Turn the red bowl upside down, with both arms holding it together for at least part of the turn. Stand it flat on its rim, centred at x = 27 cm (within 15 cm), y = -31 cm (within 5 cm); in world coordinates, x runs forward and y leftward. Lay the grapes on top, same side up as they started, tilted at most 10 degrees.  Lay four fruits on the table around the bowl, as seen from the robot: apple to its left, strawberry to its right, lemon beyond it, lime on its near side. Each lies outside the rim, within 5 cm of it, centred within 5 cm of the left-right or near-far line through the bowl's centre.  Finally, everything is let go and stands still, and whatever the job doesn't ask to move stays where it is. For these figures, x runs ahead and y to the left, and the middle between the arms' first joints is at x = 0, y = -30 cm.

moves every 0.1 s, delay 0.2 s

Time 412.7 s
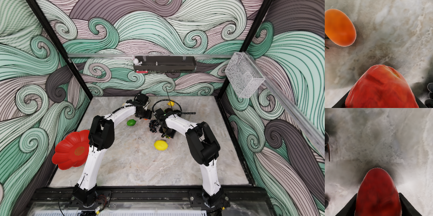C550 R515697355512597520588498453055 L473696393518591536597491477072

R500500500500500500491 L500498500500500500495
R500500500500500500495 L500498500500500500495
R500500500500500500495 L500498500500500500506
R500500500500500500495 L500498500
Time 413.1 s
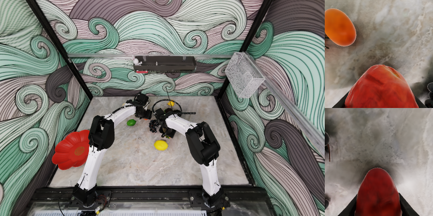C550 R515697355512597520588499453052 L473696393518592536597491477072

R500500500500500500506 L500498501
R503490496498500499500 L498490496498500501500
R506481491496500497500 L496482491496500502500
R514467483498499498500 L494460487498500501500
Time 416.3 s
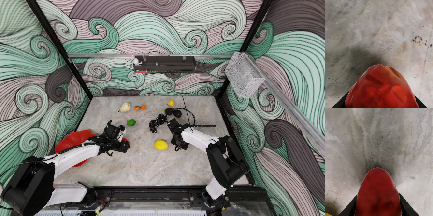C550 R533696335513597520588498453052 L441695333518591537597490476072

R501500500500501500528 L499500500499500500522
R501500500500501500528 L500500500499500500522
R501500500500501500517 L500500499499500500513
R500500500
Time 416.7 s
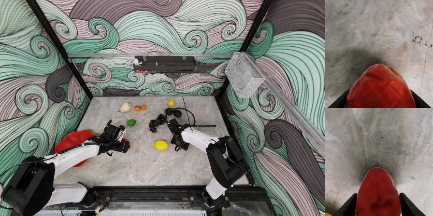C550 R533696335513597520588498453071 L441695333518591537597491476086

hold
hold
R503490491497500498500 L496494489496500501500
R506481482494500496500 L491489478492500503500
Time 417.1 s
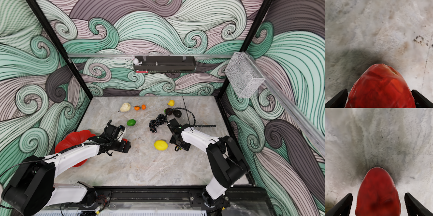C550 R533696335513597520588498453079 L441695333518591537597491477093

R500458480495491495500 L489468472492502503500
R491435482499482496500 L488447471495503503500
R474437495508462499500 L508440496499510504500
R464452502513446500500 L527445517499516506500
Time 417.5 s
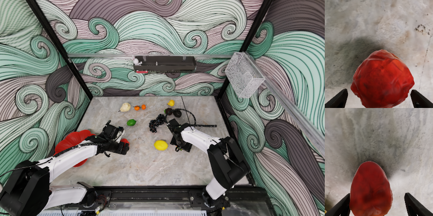C550 R535694332516598515588493453079 L439693329515594531597492477093

R465476498511438497500 L545467535497521508500
R465489496509435495500 L554485541496524509500
R465492494509434495500 L553498541495524510500
R463490493509433497500 L552502541495524511500
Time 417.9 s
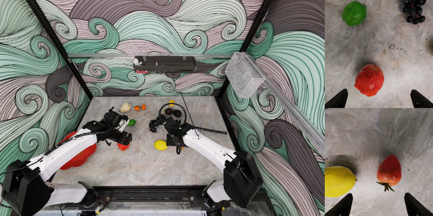C550 R525679331505595530600494500079 L449672338518593532592495462093

R462488492510433498500 L551506541494523511500
R461487491510433498500 L550509539494524511500
R463489489510436499500 L546513535493522511500
R465489489509440499500 L542515531493521511500
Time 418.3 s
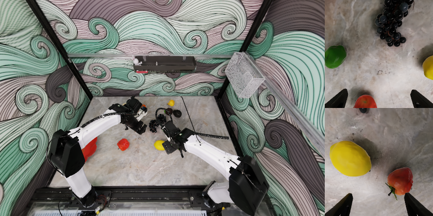C550 R518679328491594534581487557079 L468673355517596524581500441093

R473490490507454500500 L533513523494515508500
R478490492505466502500 L524511515496511506500
R484491495503481503500 L512507505497505504500
R489491498502492504500 L507502502500501501500
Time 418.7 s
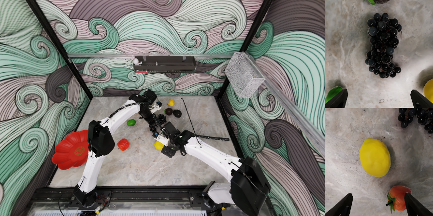C550 R512679326480593531544480588079 L484676371516597520568504427093

R490491499501496505500 L503502498
R490491499501497505500 L502503496
R490491499501496505500 L502502496
R490491499501496505500 L502502497
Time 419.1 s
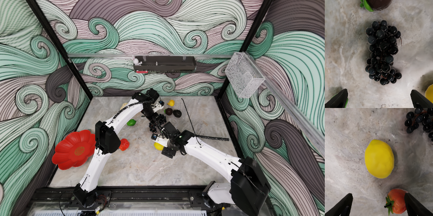C550 R511679325479593530537479591079 L486677373516597519567504426093

R490491499501496505500 L503500497
R490491499501497505500 L503499498
R491491499501497505500 L503499498
R492491500501498504500 L502499499
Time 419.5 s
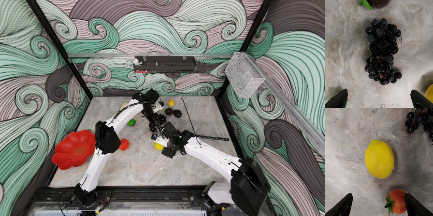C550 R511679325478593530536480591079 L486678373515597519567504425093

R494492501502498504500
R496494502
R498496502
hold
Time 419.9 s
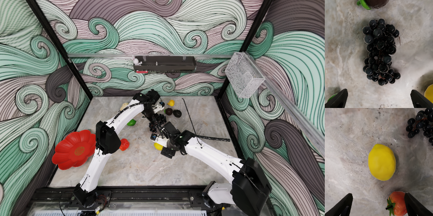C550 R509677325474592529535480592079 L487678372515597519566504425093

hold
hold
R499494497493493502513 L508495512507504489500
R497487493487486505513 L516492523515508478500
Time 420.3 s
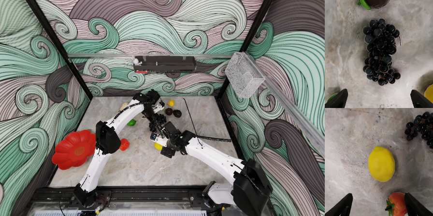C550 R508676325473592530535480592079 L487678372515597519567504426093

R491496510485482511507 L515507524515508476500
R489515524483481515500 L515515530515506477500
R486546525487490509500 L514524529511503485500
R481561522493499504500 L513534521505501493500
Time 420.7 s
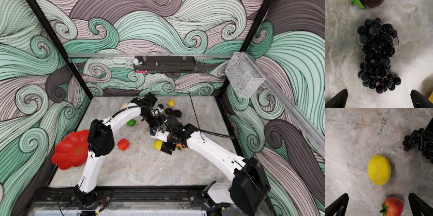C550 R506671329462590522527488596092 L487684373526594522565500424093

R479553508497501501500 L514531515502501497500
R483546500497501500500 L512536509
R490538497497501499500 L507530503497502501500
R493536496496501498500 L504519501
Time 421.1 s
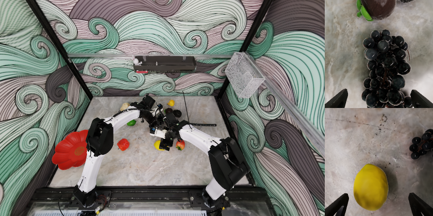C550 R501686336458590513523497597092 L489691378532591528565500424093

R499530492495501497500 L504510501
R505525488493501495500 L504508501
R508519488494501496500 L504508501
R508517489494501496500 L504508501
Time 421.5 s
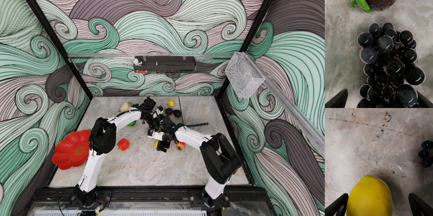C550 R498692336457590512522497598092 L489696378531591526565500424093

R508517489494501496500 L504508501
R508516489494501496500 L504508501
R508516489494501496500 L504508500
R508517489494501496500 L503506500
R507515490495501496500 L503503500
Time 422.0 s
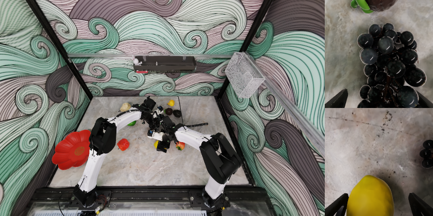C550 R498693336457590512522498598092 L489696378531591526565500424093

R505511493496501497500 L502499501
R503505496498501498500 L502497501
L501498501
hold
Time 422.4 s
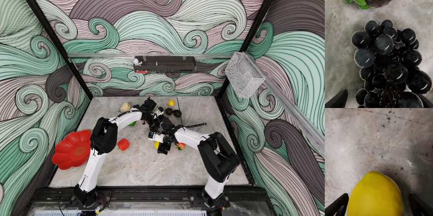C550 R500697334460591508522501598092 L490698378532592525564499423093

hold
hold
hold
hold
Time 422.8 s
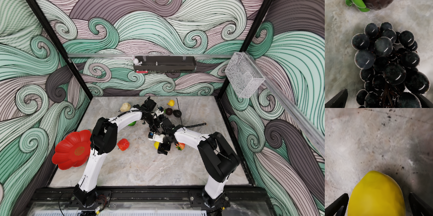C550 R500697333460592508523502597092 L490698378532591525564499423093

hold
R500499500500500500495 L500499500499500500495
R500499500500500500495 L500500500499500500495
R500499500500500500491 L499500500499500500491
R499499501500500500491 L498503497498499501491
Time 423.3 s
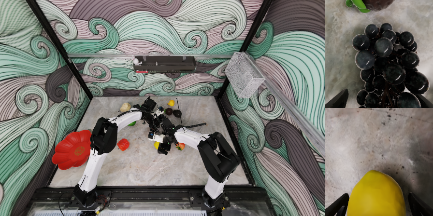C550 R500697333461592508523501597090 L490697379532591525564499423091

R499499501500500500491 L497504497498499501491
R499499501500500501491 L497504497498499501491
R499499501500500501491 L498504498499499501491
R499499501500500501491 L498503498499499501491
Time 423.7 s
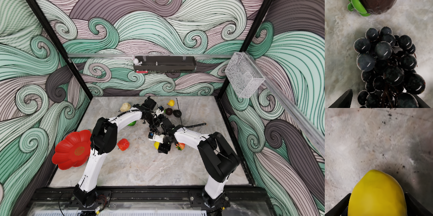C550 R500697333461592507523502597076 L491697379533591526564499423077

R499499501500500501491 L498503499499500501491
R499499502500500501491 L498503499500499501491
R499499501500500501491 L498503500500499501491
R499499501500500501491 L498503499500500501491
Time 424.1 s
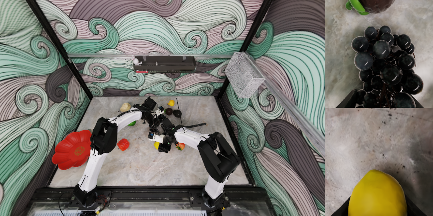C550 R500697333461592507523502597064 L491697379533591525563498423064

R499499501500500501491 L497502500500499501491
R499499501500500501491 L498502500500500501495
R499499501500500501495 L498502499500500501495
R498499501500500500495 L498502499500500501495
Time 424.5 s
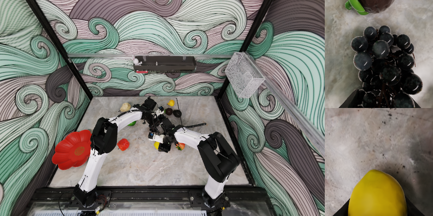C550 R500697333461592507523502597061 L491697378533591525563498423060

R498499501501500500495 L499502499500500501506
R499499501501500500506 L499502499
L495494496497498502500
R499499501 L492485493495497503500
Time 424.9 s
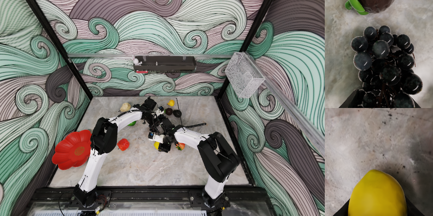C550 R500697333461592507523502597061 L491697378533591525563498423060

R499499502 L477467495497489503500
R499499502 L465449500500481501500
R503492496498500498500 L446443505504472498500
R507485491495501497500 L429437511509464495500
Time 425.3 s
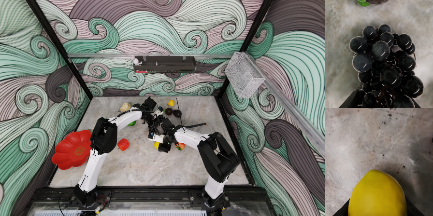C550 R500697333461592507523502597061 L488697376529593522567497425060

R505471503495503496500 L419440510510461495500
R502459515496506497500 L419446509511461495500
R493464542499510498500 L422453506510462496500
R490481559498514498500 L423458502508463497500
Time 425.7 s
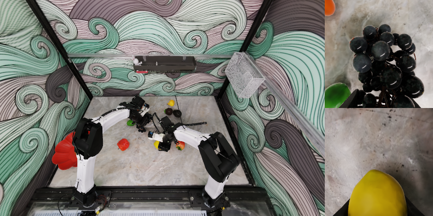C550 R500694333463593505523504597061 L468689374518595527585499447060

R492503565495515495500 L424458506510463496500
R495512563493516493500 L423458510512463496500
R493510564495515495500 L428475513514466496500
R490507567498514497500 L434491516516470497500
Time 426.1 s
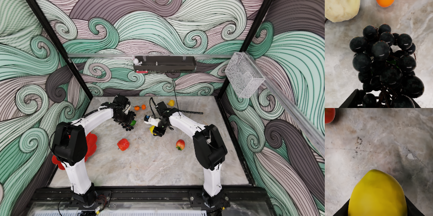C550 R492684356461591512535502594061 L438683372503594534599501488060

R491518555502510499500 L460515516514482497500
R493531540504506501500 L483528517513493497500
R500537515501503499500 L499522517511499498500
R501533507500501498500 L504518516509501498500
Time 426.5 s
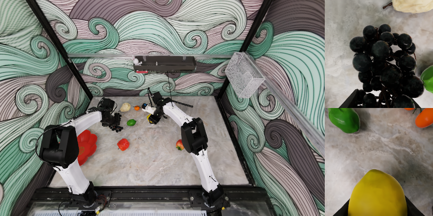C550 R486686378462590519546501589061 L418689370493593536599501516060

R505523500 L504505514506501499500
R507516497498500497500 L504497510505501499500
R507511496498500497500 L504497510505501499500
R506506499 L504497511505501499500
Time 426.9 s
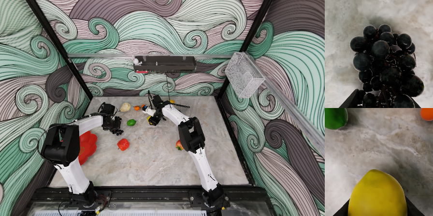C550 R485694380462591518546501589061 L417697369493593536599501517060

R506506498 L504497511505501499500
R506506498 L504497511505501499500
R506506498 L504497511505501499500
R506506498 L504497510505501499500
R506506499 L504497511505501499500
R505506498 L504497511505501499500
R505506498 L504497510505501499500
R503505498 L504497511505501499500
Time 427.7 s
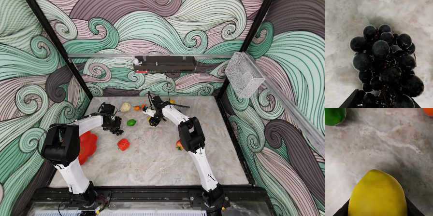C550 R486695379463591518547501588061 L417697369493593536598501517060

R501503499 L504497511505501499500
L504497511505501499500
L504497511505501499500
L504497510505501499500
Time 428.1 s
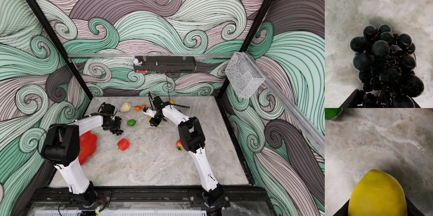C550 R487696379464592517547502588061 L417697369493593536598501517060

R499498501 L504497511505501499500
R499498501 L504497511505501499500
R499498501 L504497511505501499500
R499498501 L504497510505501499500
R499498501 L504497510504501499500
R499498501 L504497510504501499500
R499498501 L504497511505501499500
R499498501501500500528 L504497511505501499527
R499498501501500500528 L504497510504501499527
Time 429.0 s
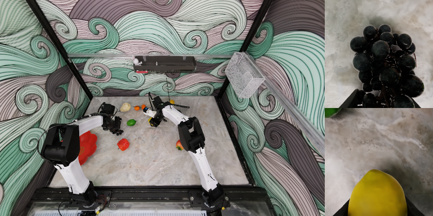C550 R487697379465592517547502588061 L417697369493593537598501517060

R499498501500500500517 L504496510504501499516
R499498501 L503493508504501499500
L503492507503501499500
L502493505
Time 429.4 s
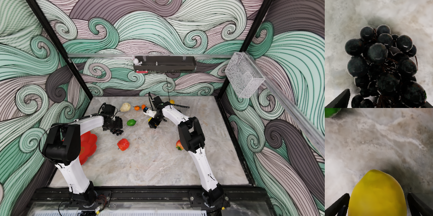C550 R487697379465592517547502588088 L417698370493592537599501517086

R506494492497500499500 L501486493498500499500
R511486485495499498500 L500479484494500500500
R518463480494501500500 L501456474493499500500
R523438477494504502500 L501433469494498500500
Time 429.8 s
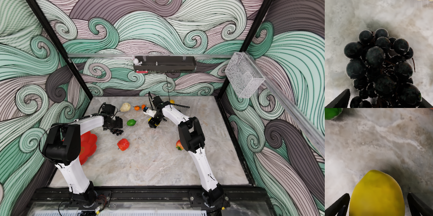C550 R487696378465592516547502588088 L417698371493592538599500517086

R527415473496511510500 L499415467499495497500
R528402468496517516500 L496410464501491495500
R531408457493523520500 L484425452504483491500
R532422451490527522500 L475440442506476487500
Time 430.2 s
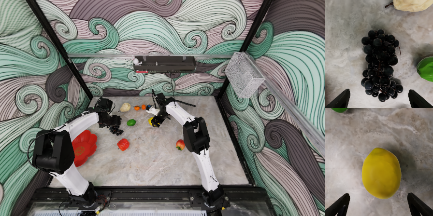C550 R495684373465593513551507585088 L418679366494592538598499518086

R535439442485529522500 L465456432506471484500
R536446439483530523500 L460467428506468483500
R538450437483530523500 L460480429507469482500
R539451436483530524500 L462490431509470481500
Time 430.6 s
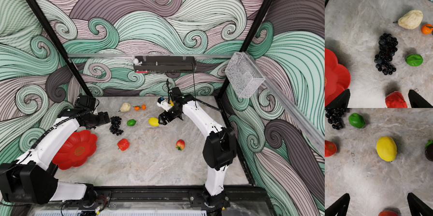C550 R507660359453587518569523568088 L411656351495588548591485538086

R537457437484529523500 L463505433510474482500
R535462439485527522500 L466514437511478483500
R527473451489520517500 L468525440512481484500
R520481464492515513500 L470530445513483486500
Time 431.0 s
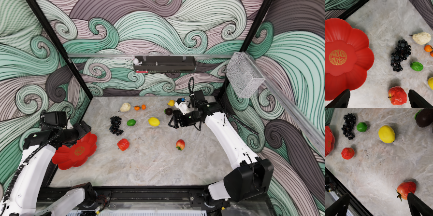C550 R521646344444580524580543543088 L397652332491582556573467560086

R509491481497507508500 L470534450514485489500
R503498491499502504500 L469535454515486492500
R500500495 L467538456514486494500
R499499496 L466540458513486496500
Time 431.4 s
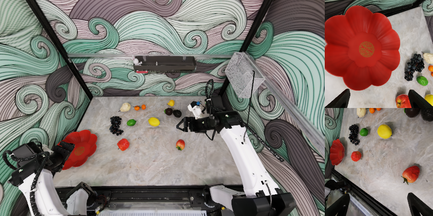C550 R530639333440574531580555524088 L381664307482577561541449576086

R498499496 L476533468510489497500
R498499495 L483525477507492497500
R498499495 L494511490504497499500
R498499495 L500505496503498498500
